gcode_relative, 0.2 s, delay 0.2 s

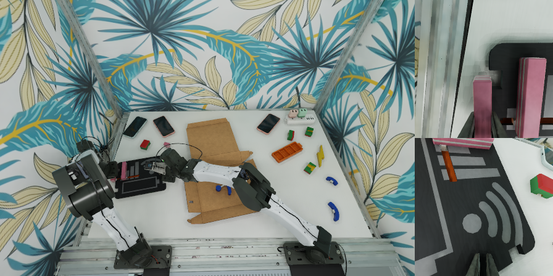R 352 286 26, 38 66 -65, 91 -16 38, 6. L 329 502 35, 28 5 -96, 18 -98 1, 16. Camera -128 65 859, 62 0 -78, -2 -100 -2

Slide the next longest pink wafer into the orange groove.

T1 G91 G1 X0.0 Y0.0 Z0.0 A0.0 B0.0 C0.0 S6.0
T2 G91 G1 X0.3 Y0.3 Z0.2 A0.1 B0.2 C0.0 S1.2
